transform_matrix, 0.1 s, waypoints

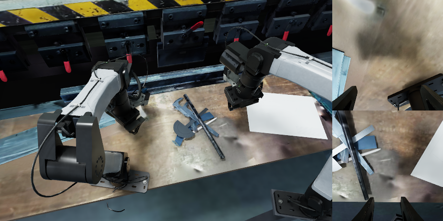R 257 -57 154, 10 -1 -100, 41 -91 5, 39. L 166 316 98, -3 -1 -100, -56 -83 2, 92. Camera -187 123 717, 57 8 -82, 14 -99 0
right matrix: 0.905 0.413 0.097 0.257 0.416 -0.909 -0.007 -0.057 0.085 0.047 -0.995 0.154; gripper: 0.039
left matrix: 0.831 -0.555 -0.030 0.166 -0.556 -0.831 -0.007 0.316 -0.021 0.022 -1.000 0.098; gripper: 0.092

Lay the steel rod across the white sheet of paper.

right matrix: 0.905 0.411 0.104 0.260 0.411 -0.911 0.022 -0.006 0.104 0.023 -0.994 0.144; gripper: 0.038
left matrix: 0.816 -0.577 -0.016 0.167 -0.577 -0.816 0.000 0.315 -0.013 0.009 -1.000 0.098
